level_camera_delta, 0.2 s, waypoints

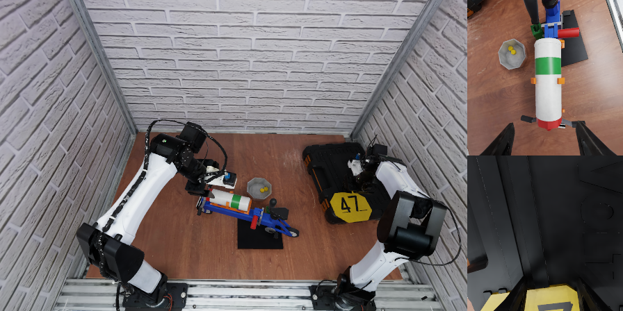R 484 799 473, 1 97 22, 100 0 -6, 50. L -50 633 384, 46 88 9, -26 23 -94, 61. Camera 891, 1 78 63, 100 -2 0

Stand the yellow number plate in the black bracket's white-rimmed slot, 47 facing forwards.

R499501485498501500501 L500500500500500500501
